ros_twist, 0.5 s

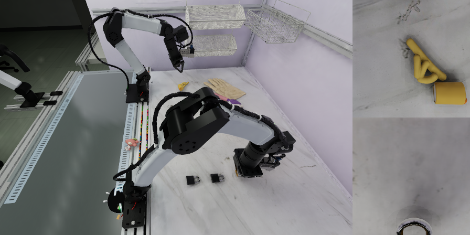R 394 -269 32, -3 0 -100, -4 -100 1, 24. L 235 367 122, 32 5 -95, 14 -99 -1, 64. Camera 126 -501 615, 7 68 -73, 99 -10 0

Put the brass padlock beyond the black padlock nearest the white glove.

right_twist: {linear: {x: 0.000, y: -0.001, z: -0.002}, angular: {x: 0.01, y: -0.01, z: -0.01}}
right_gripper: {position: 0.014}
left_twist: {linear: {x: 0.000, y: 0.000, z: 0.000}, angular: {x: 0.00, y: 0.00, z: 0.00}}
left_gripper: {position: 0.064}
